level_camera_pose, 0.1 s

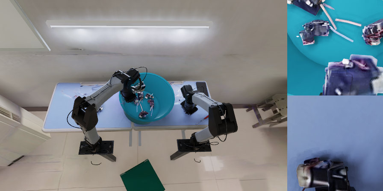R 336 964 415, 21 98 6, 55 -7 -83, 25. L -66 837 436, 10 99 3, 53 -3 -85, 26. Camera 991, 2 87 49, 100 -2 0
R584741354521598506555493417025 L484709359510599503553497415026

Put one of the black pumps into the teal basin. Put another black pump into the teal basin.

R584727358521597513555499417000 L487714360508600505558500419000
